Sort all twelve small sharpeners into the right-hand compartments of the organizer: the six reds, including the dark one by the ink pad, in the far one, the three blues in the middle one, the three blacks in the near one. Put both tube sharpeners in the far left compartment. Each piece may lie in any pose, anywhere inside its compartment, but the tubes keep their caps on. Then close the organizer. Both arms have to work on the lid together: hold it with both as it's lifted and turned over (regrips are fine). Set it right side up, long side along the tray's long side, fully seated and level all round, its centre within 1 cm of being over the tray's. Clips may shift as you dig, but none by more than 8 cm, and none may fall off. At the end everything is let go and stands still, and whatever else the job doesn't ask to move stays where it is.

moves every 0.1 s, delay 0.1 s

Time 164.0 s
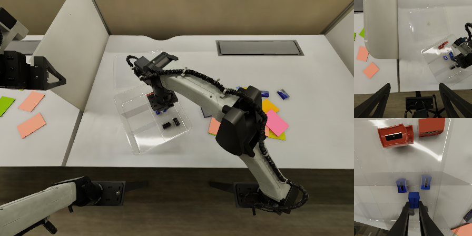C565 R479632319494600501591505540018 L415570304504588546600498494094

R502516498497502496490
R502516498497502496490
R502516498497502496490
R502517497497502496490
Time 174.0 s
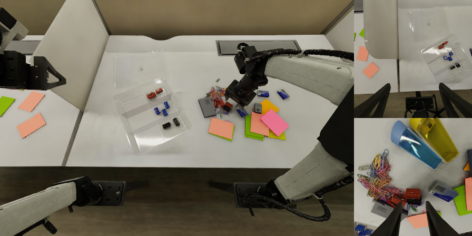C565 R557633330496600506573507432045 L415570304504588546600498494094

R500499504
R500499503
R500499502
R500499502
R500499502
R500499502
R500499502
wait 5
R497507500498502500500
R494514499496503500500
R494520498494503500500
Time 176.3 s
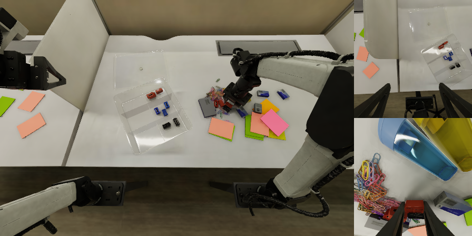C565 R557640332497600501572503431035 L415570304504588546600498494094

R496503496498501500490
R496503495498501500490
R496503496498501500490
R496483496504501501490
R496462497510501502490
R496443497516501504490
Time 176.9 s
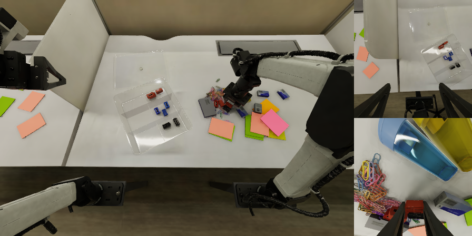C565 R557639332497600502572504431034 L415570304504588546600498494094

R496428496520501504490
R495442499517501504490
R495465502510501503490
R495488502503501502490
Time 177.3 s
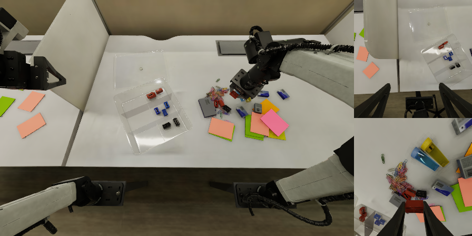C565 R557619335493597522571520433034 L415570304504588546600498494094

R494495504
R494494506
R494497504
R495501500
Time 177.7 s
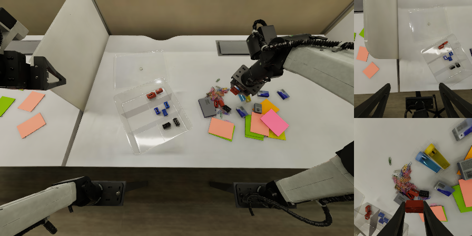C565 R556616337492596526571523434034 L415570304504588546600498494094

R496503496
R496502495
R496502495
R496501495
R496502495
R496502494
R496502495
R496502494
R496502494
R496502494
R496502494
R496502494
R496502495
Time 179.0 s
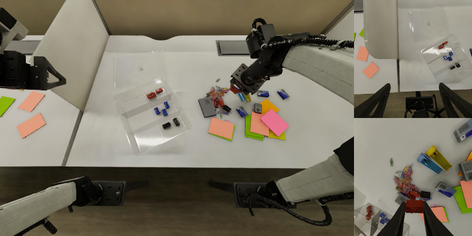C565 R556616338492596526571524434034 L415570304504588546600498494094

R485499497500496500490
R475497499501492499490
R464494502503487498490
R459492505505484497490
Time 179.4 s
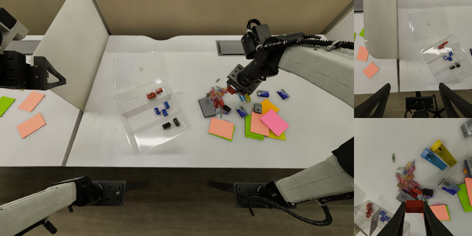C565 R551616337491596526574524437034 L415570304504588546600498494094

R466493505505485496490
R467495506506484495490
R467496508506482494490
R471496509506484494490
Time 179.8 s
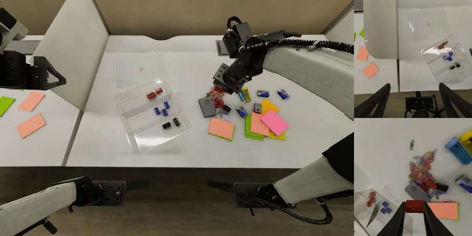C565 R537614337487595527583525450034 L415570304504588546600498494094

R468497510507482494490
R467498510509480494490
R473499510508483494490
R469498513509482494490
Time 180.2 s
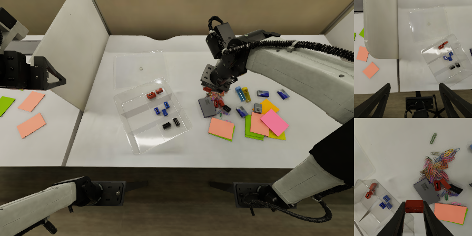C565 R525614337485595527591524467034 L415570304504588546600498494094

R465497517511481495490
R470496517511483496490
R467497515511481496490
R464496516512480496490
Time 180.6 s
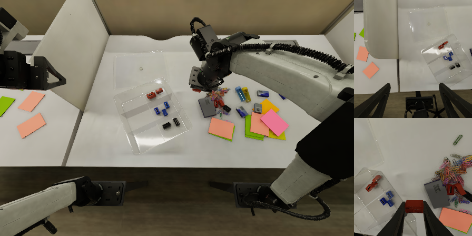C565 R514615337483594528596522484034 L415570304504588546600498494094

R468495517512483497490
R464495517512481497490
R462496517512480496490
R467495518511483497490
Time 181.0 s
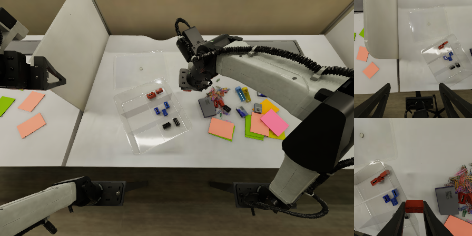C565 R503615338480593530598520503034 L415570304504588546600498494094

R464497515511482496490
R462497514511480496490
R467497514511483496490
R465500512509483496490
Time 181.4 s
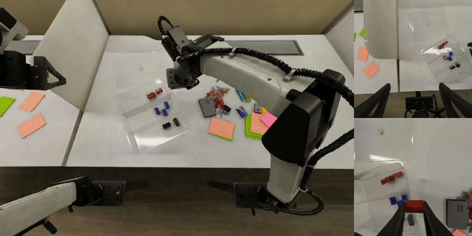C565 R491615340476591532596518522034 L415570304504588546600498494094

R464503512509484496490
R466504512508486496490
R471517508505488494490
R475527506502489492490
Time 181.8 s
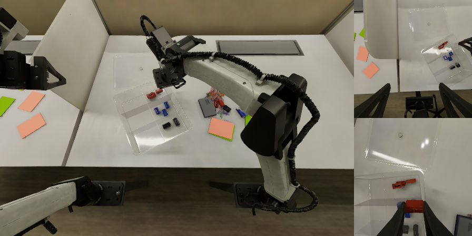C565 R479616343471589534592516537034 L415570304504588546600498494094

R482527506501492492490
R492532503499495492490
R500532501498497492490
R503529502499498493490
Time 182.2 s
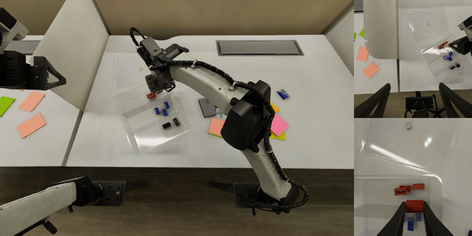C565 R472625343473591530589512543034 L415570304504588546600498494094

R502521504500498495490
R502519504501498495490
R501516504501498496490
R501515505501498496490
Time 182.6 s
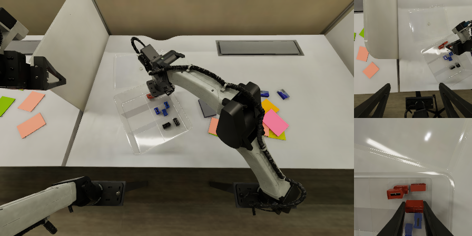C565 R472632342477593527590510543034 L415570304504588546600498494094

R501513504501498496490
R501502505503498498490
R501491504504498499490
R501490505504498499490
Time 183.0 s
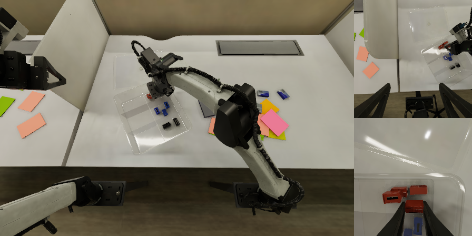C565 R472635343478594526590509543034 L415570304504588546600498494094

R501491505504499499490
R501490505504499499490
R501491505504499499490
R501491505504499499490
R501492505504499499490
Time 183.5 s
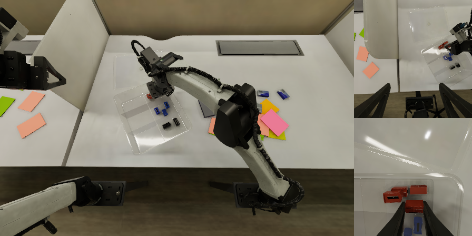C565 R472634343478594526590509544034 L415570304504588546600498494094

R501492505504499499490
R501492505504499499490
R501492504504499499490
R501492505504499499490
R500492504504499500490
R500492504503499500490
R500493503503499500490
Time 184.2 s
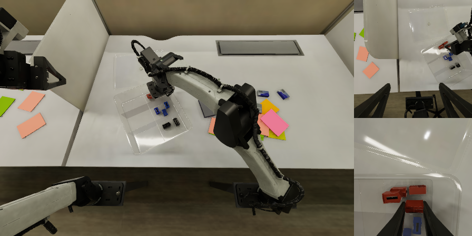C565 R473634343478594527590508543034 L415570304504588546600498494094

R500493503503499500490
R499492503503499500490
R500492503503499500514
R500492503503499500509
R500493504503499500506
R500493503503499500500
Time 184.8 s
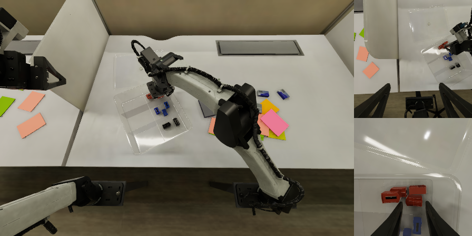C565 R473634343478594527590508543043 L415570304504588546600498494094

R500492503503499500500
R499492503503499500500
R500492504503499500500
R500482504504499502500
R499472504505498503500
R500454504507498505500
R500436503509498508500
R509425501510498508485
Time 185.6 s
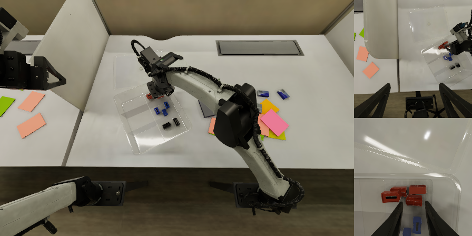C565 R473633343478594527589508544043 L415570304504588546600498494094

R518422499510497507485
R533444494506496501492
R542468492502494497500
R545488494499495494500
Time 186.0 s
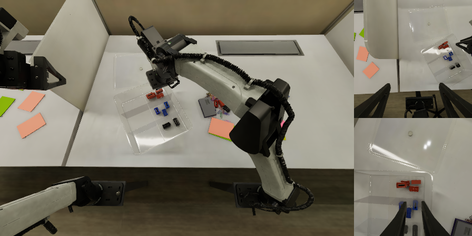C565 R476614341473590533588509547029 L415570304504588546600498494094

R547497494498494493500
R546496491498493494500
R547492487499492494500
R532485492501493498500
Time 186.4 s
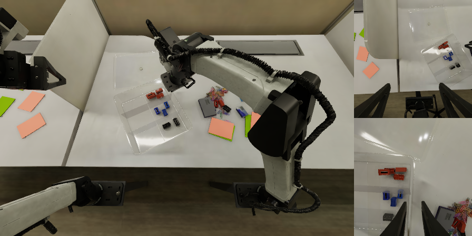C565 R492617339482594528587502550029 L415570304504588546600498494094

R532484493501493499500
R535488492500493498500
R543494487499492497500
R533492491500494498500
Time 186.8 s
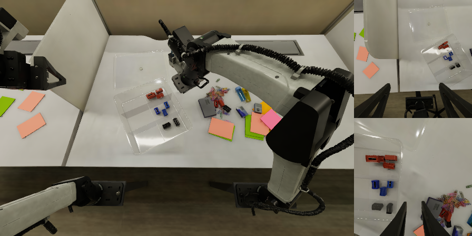C565 R503616336485596525584499554029 L415570304504588546600498494094

R533491492500493499500
R534491492500493499500
R542495487499492498500
R533494490500494499500
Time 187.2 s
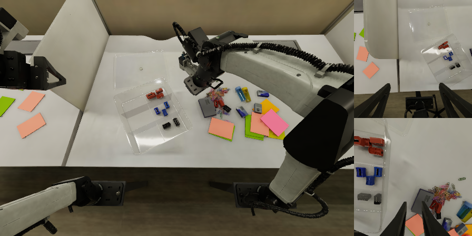C565 R514617334489597522582496557029 L415570304504588546600498494094

R533493490500493500500
R534494489500492500500
R540497485499491499500
R544497486499491499500
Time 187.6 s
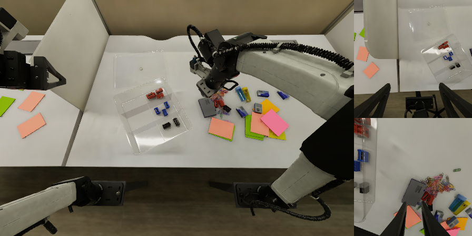C565 R526618331492598518579495561029 L415570304504588546600498494094

R544497487500491498500
R542499486500490498500
R539505486498491498500
R537509488497492499500
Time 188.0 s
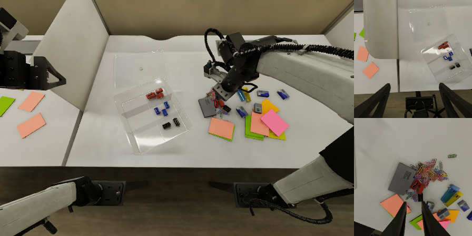C565 R541620328496599514576493565029 L415570304504588546600498494094

R529510490497493499500
R520513491496494500500
R511514493496495501500
R508516494495496501500
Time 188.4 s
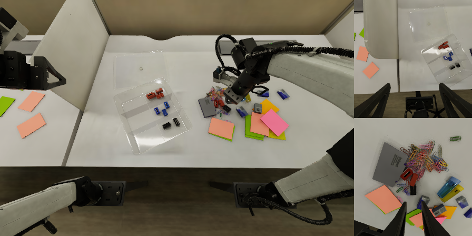C565 R551623326499600510573494568029 L415570304504588546600498494094

R506519493494496501500
R506519493494497501500
R505520493494498501500
R504518493494499502500
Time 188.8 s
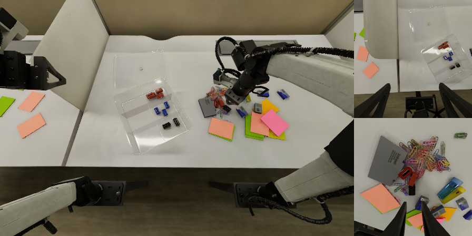C565 R552626325500600507571495570029 L415570304504588546600498494094

R504519493494499502500
R505520493494499502500
R504519493495499501500
R503517493495499502500
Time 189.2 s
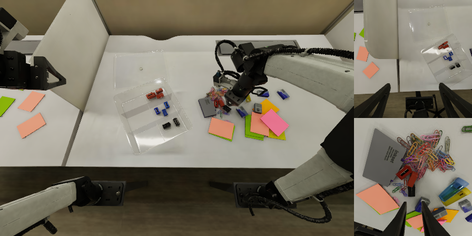C565 R553628325501600504571497571029 L415570304504588546600498494094

R502514493496499502500
R502512494497499502500
R502511494497500502500
R501511494497500502500
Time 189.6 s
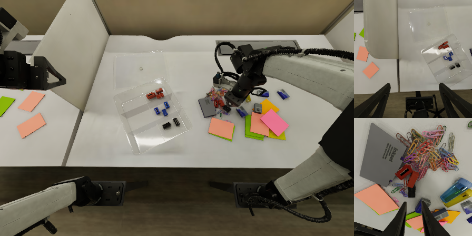C565 R554630325501600502570497571029 L415570304504588546600498494094

R502511494497500502500
R501510494497500502500
R501510494497500502500
R501510495497500502500
R501510495498500502500
R501510495498500502500
R501510495498500502500
R501510495497499502500
R502510495497499502500
R501508496498500502500
R501507496
R500507496
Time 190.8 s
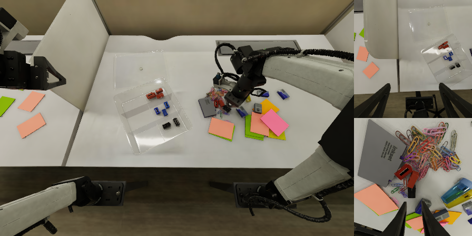C565 R554631324501600502570498571029 L415570304504588546600498494094

R500506496
R500505497
R500505497
R500505497
R500505497
R500505497
R500505497
R500505497
R500504497
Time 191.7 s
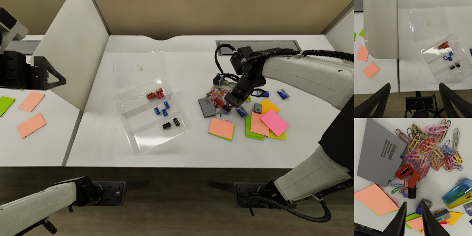C565 R554631324501600501571499571029 L415570304504588546600498494094

R500503499
hold
hold
hold
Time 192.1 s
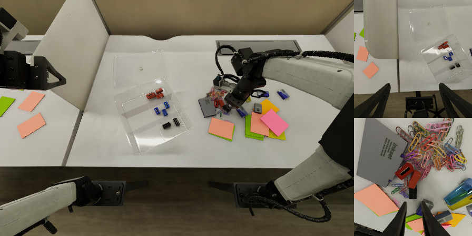C565 R554632324500600501571500571029 L415570304504588546600498494094

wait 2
R500506498498501500500
R501512497496502500500
R501511497496502499500
R502511499496502499500
R503509500497502499500
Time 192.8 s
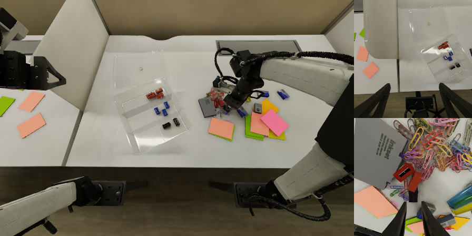C565 R554635323500600498571502571029 L415570304504588546600498494094

R503507501498502499500
R502506502498502499500
R501505503
R500504503499501500500
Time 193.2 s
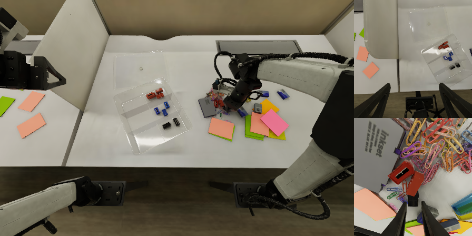C565 R555638323500600494571504570029 L415570304504588546600498494094

R500504503499501500500
R500503504
R499501504
R499499504
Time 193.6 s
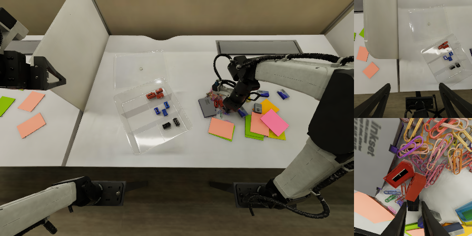C565 R555640322501600492572505570029 L415570304504588546600498494094

R499499504
R499499504
R499498504
R499498504
R499498504
R499498503
R499498504
R499498504
R499498504
R499498504
R499498504
R499498503
R499498501
hold
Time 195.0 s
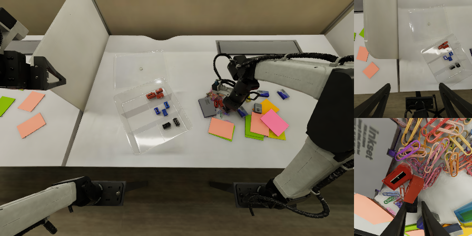C565 R555640323501600492572505570029 L415570304504588546600498494094

hold
R500498500500501500480
R500498500500501499480
R499498500500501499490
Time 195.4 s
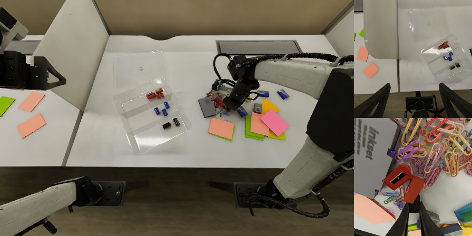C565 R555640323501600493572505570018 L415570304504588546600498494094

R500499500500501500492
R500499500500501500492
R500499500499501499491
R499482501505501501490
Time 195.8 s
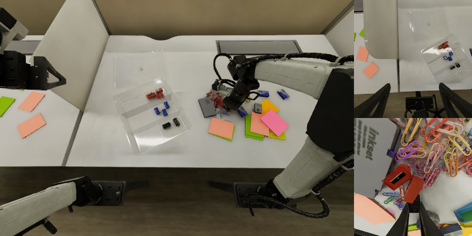C565 R555640323501600493572505570018 L415570304504588546600498494094

R499465501510501502490
R500449500514501503490
R500435499519501503490
R501439496518501503490
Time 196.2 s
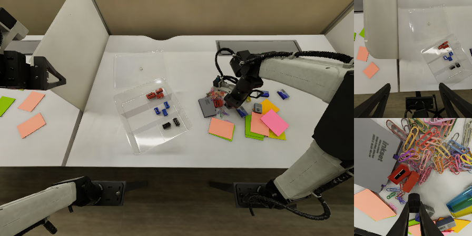C565 R555633325499600501572500570018 L415570304504588546600498494094

R501450491514501503490
R502472490507501501490
R502487489
R502495489
